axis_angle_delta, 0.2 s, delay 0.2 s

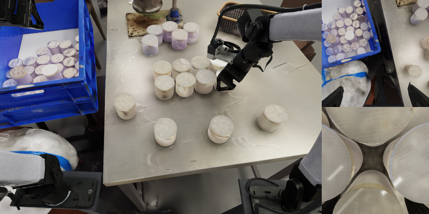R 379 -180 33, 16 26 -95, 83 -56 -1, 91. L 276 343 313, 51 1 -86, -1 -100 -2, 92. Camera -95 9 565, 55 5 -83, 5 -100 -3

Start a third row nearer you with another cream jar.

right position: 0.0 -0.2 1.3; rotation: 0.11 -0.99 0.01 0.4; gripper: 9.2
left position: 0.0 0.0 0.0; rotation: 0.07 -0.98 -0.21 0.1
